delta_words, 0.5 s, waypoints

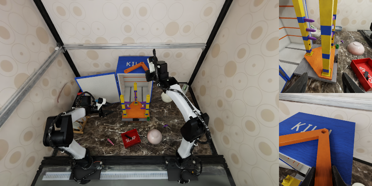R 60 530 635, -37 38 85, 92 1 39, 26. L -206 735 470, 96 18 21, 21 1 -98, 59. Camera 907, 0 77 64, 100 0 0

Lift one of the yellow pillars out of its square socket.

R up 2 tipaway 1 open 24 L right 0 tipaway 0 open 1
